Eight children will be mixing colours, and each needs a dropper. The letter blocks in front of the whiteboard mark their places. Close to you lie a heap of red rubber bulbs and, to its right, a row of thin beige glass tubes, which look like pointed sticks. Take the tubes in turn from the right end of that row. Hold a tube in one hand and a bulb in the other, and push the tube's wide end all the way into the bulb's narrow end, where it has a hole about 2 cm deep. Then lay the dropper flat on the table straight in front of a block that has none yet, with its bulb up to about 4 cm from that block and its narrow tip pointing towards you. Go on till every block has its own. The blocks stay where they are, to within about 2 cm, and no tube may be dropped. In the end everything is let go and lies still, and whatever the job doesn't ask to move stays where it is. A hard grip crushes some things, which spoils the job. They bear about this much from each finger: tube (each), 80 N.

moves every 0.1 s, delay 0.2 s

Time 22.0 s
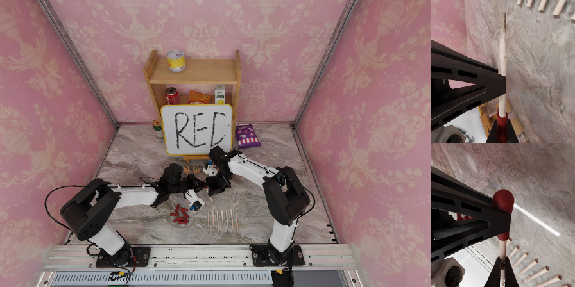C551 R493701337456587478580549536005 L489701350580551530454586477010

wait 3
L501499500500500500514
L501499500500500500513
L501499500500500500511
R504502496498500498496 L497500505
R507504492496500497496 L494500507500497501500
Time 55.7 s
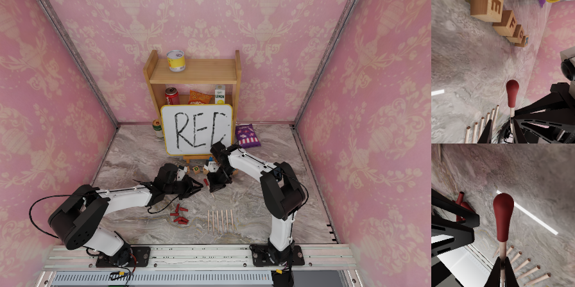C551 R495700341458587474579549537005 L482697346580554527550416519023

R493501501501502499496 L465492484513516515500
R485502504502504498496 L462490484516518516500
R472503509504509496496 L466491485516518515500
R458505513505512495496 L469491486515518514500
R455505516506513496496 L475490489513515512500
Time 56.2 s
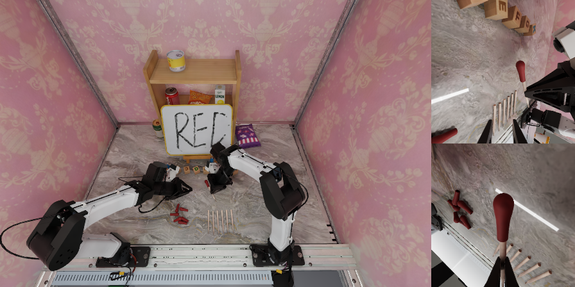C551 R493701339461589476583546533005 L468697339573566519567426498023

R453507521506516495496 L476489491513514511500
R454509521506518494496 L475489492514514511500
R453508522506518494496 L475489494514513510500
R451509521507518494496 L474489494514513511500
R451510521507519494496 L473489494515513512500
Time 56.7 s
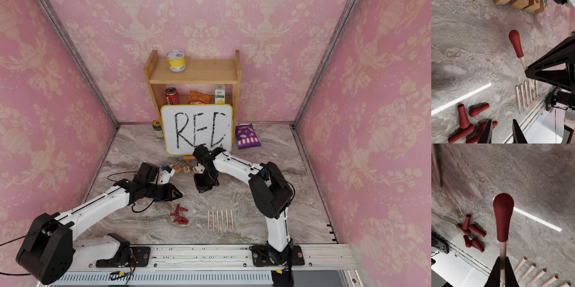C551 R478703343465592485590538522005 L460697334567573514574436480023

R454510520507518494496 L473489495514512512500
R455516519506517494496 L472489495515512512500
R458522519506517494496 L472490495514513512500
R462525518505516494496 L473491495514512512500
R469529514503511495496 L470491493515514514500
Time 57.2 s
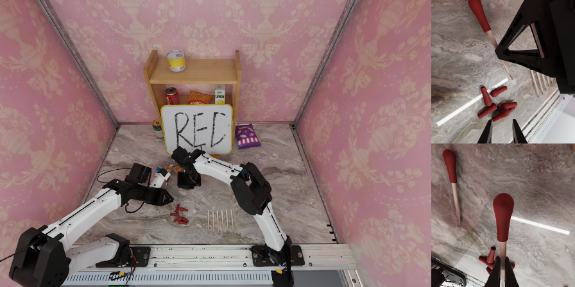C551 R460707348470595498595531508005 L450696329559579513577449462023

R475527512503507497496 L468491492515514514500
R482522510502504498496 L472491494514512512500
R487516507502503499496 L475492495512511511500
R488512506 L479492496511510511500
R489510504 L480493497510509510500
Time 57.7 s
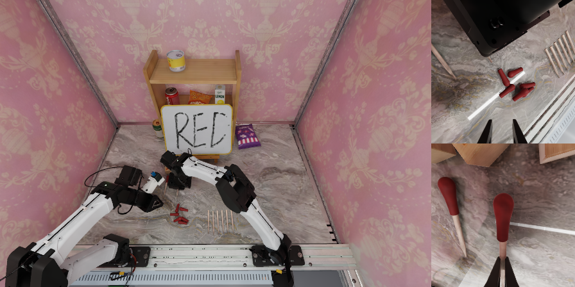C551 R453715352474597501597526499005 L441696325551585515575465444023

R488510504 L482492499510507508500
R488510504 L484492501509506507500
R489509503 L487492502508504506500
R490508503 L489492501507504505500
R490507503 L488492501507503505500
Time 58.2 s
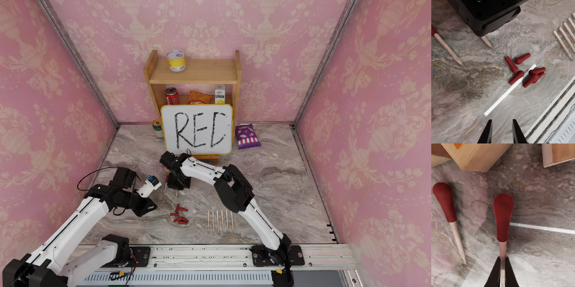C551 R452716352475597501597525498005 L435696323545588516572475435023

R490507502 L487492501507503505500
R491507503 L490492502506502504500
R493507501 L493493503505501503500
R495504502 L495493504505500502500
R496501503 L495493505504499502500
